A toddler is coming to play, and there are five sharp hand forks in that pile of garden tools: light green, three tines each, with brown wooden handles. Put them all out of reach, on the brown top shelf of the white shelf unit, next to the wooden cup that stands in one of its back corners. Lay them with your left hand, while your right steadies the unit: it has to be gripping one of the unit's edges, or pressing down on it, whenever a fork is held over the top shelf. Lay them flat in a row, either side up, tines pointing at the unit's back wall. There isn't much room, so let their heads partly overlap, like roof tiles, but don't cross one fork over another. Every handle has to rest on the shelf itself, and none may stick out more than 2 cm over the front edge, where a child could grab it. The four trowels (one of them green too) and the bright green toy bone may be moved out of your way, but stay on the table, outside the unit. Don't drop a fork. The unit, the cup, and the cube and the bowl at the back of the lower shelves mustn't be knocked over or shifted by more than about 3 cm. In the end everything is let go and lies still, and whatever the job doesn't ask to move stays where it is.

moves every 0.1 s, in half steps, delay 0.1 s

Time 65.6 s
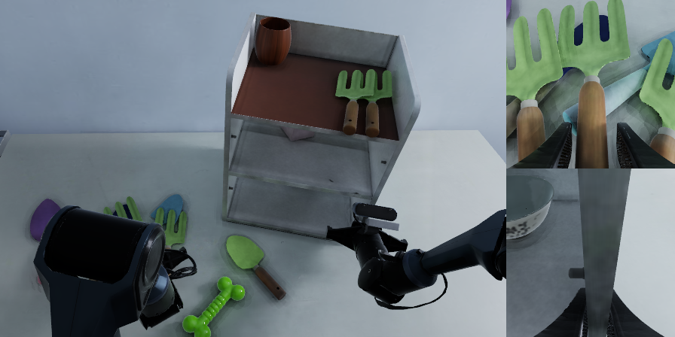C545 R573667379515544589599500484011 L453675354464562569588499547034

L498500500500500500467
L498500500500500500481
L498500500500500500481
L498500500500500500481
L502496502
L508492505
L513482507
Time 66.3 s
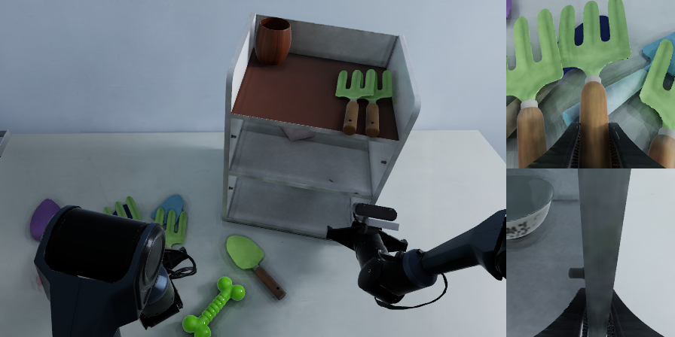C545 R573667379515544589599500484011 L453675354463562569588499547021

L519474510
L518460506
L514452501
L512444497
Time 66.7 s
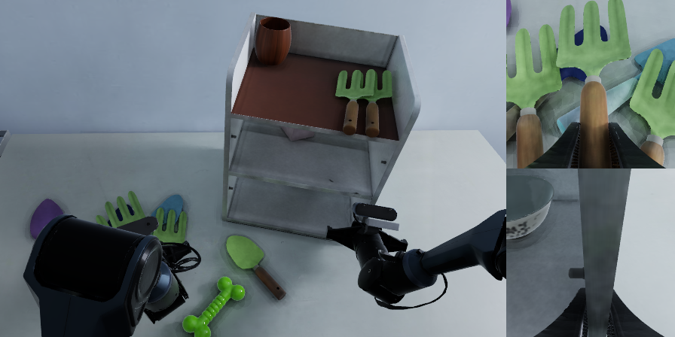C545 R573667379515544589599500484011 L454671355463562569588499548021

L512442495
L512444495
L513448493
L512458495
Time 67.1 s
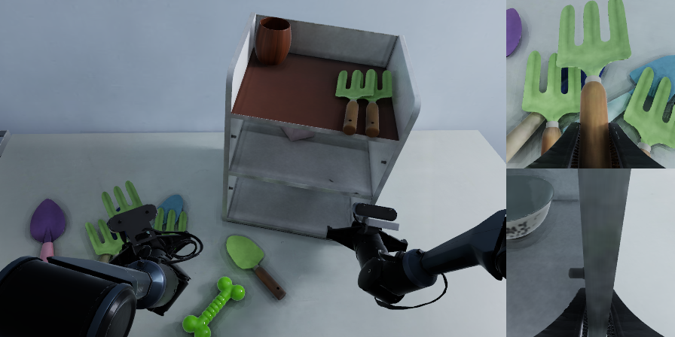C545 R573667379515544589599500484011 L455661355462562569587499549021

L512468497
L512480501
L514488501
L514492503500506498490
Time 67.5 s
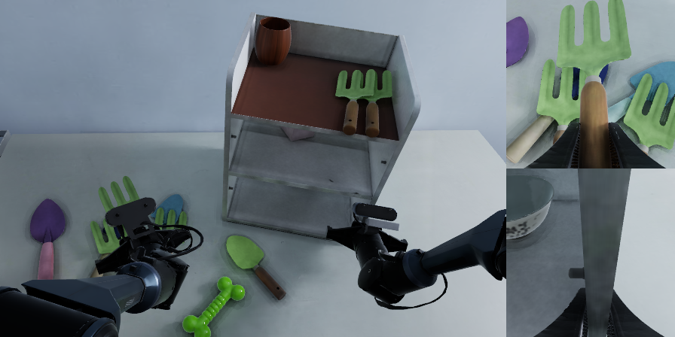C545 R573667379515544589599500484011 L455657354461562568587501549021

L514494503500506498490
L514494503500504496490
L514494503502504496490
L512494503
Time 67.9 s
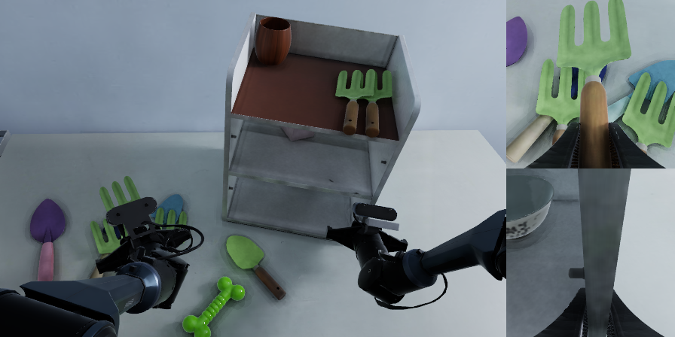C545 R573667379515544589599500484011 L455657354462562568587500549021

L506496503
L504498502
hold
hold
